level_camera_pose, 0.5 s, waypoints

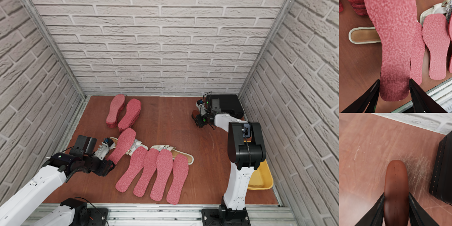R 197 752 562, -23 79 57, 93 0 37, 43. L -284 701 256, 23 92 33, 89 -6 -46, 57. Camera 802, 1 78 63, 100 -1 0
R549688391477579557593500537043 L429675314523592533589494454057

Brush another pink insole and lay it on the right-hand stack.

R549688391477579557593500537028 L444673330535590526574491434045
